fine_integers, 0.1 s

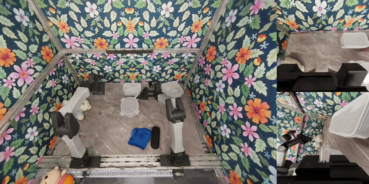R 454 -54 125, 18 96 -22, 25 -26 -93, 4. L 457 246 181, 61 -1 -79, -3 -100 -1, 45. Camera -115 -54 906, 63 -1 -77, -1 -100 0
45389,-5367,12519,-17984,-970,-3500,371,45749,24560,18052,29668,-458,10185,4484

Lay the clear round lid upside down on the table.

45760,-5282,12427,-18118,-866,-3685,0,45633,24476,18010,29604,-709,10149,4582
